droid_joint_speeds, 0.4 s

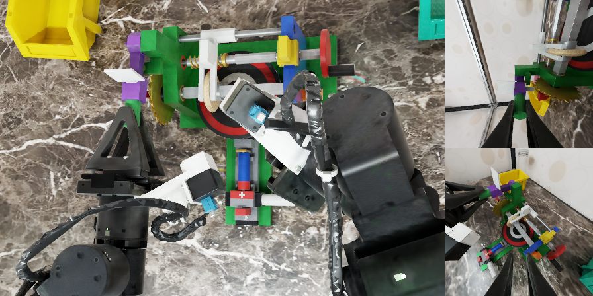R joints 22 87 61 -14 -26 -21, 363 -75 176, 47 67 -58, 82 -57 0, 22. L joints -47 93 35 48 -47 84, 365 98 172, 99 2 -10, -10 2 -99, 19. Camera 299 -189 692, 7 32 -95, 3 -95 -32

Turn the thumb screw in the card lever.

[0.00, 0.00, 0.00, 0.00, 0.00, 0.00, 0.76, 0.01, 0.00, 0.00, -0.01, 0.01, 0.02, 0.57]
